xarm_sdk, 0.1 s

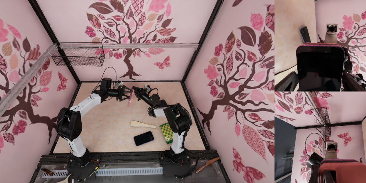R 426 -35 263, 59 76 28, 4 31 -95, 6. L 391 3 234, 13 -94 -32, -5 -33 94, 78. Camera -127 -41 893, 64 -2 -77, -3 -100 0
right.set_servo_cartesian([425.6, -35.1, 262.8, -73.7, 8.7, -35.5])
right.set_gripper_position(55)
left.set_servo_cartesian([390.8, 3.4, 234.5, 109.0, -5.0, 6.3])
left.set_gripper_position(716)

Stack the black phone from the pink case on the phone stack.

right.set_servo_cartesian([424.5, -35.8, 263.0, -73.7, 8.6, -35.1])
right.set_gripper_position(0)
left.set_servo_cartesian([391.4, 4.7, 235.7, 109.0, -5.1, 6.2])
left.set_gripper_position(529)
